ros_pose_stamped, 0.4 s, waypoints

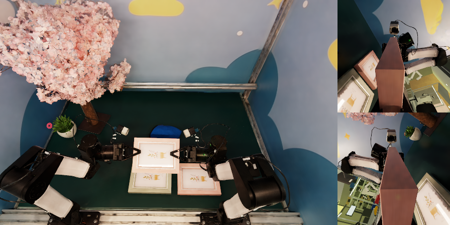R 226 -95 164, 4 100 -2, 43 -4 -90, 18. L 231 56 168, 5 -100 -2, -43 -4 90, 20. Camera -130 -75 868, 64 0 -77, 1 -100 0
right_pose: {position: {x: 0.2260, y: -0.0951, z: 0.1637}, orientation: {x: -0.699, y: -0.143, z: -0.170, w: 0.679}}
right_gripper: {position: 0.0182}
left_pose: {position: {x: 0.2309, y: 0.0555, z: 0.1683}, orientation: {x: 0.700, y: -0.142, z: 0.172, w: 0.679}}
left_gripper: {position: 0.0195}

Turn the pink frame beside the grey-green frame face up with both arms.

right_pose: {position: {x: 0.2200, y: -0.0931, z: 0.1757}, orientation: {x: -0.708, y: 0.012, z: 0.007, w: 0.706}}
right_gripper: {position: 0.0000}
left_pose: {position: {x: 0.2218, y: 0.0558, z: 0.1730}, orientation: {x: 0.710, y: 0.008, z: -0.009, w: 0.705}}
left_gripper: {position: 0.0554}
